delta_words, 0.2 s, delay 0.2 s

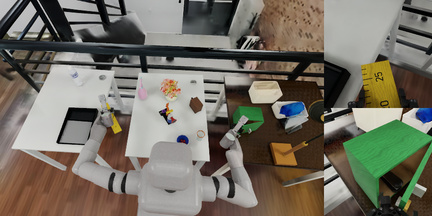R 552 1175 573, 61 46 65, 73 0 -68, 0. L -426 1209 720, -29 66 69, 93 3 36, 58. Camera 1279, 0 85 52, 100 0 0

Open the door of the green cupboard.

R right 11 down 1 near 23 ccw 2 L left 119 up 15 near 40 tipnear 1 cw 16 tipleft 3 close 15
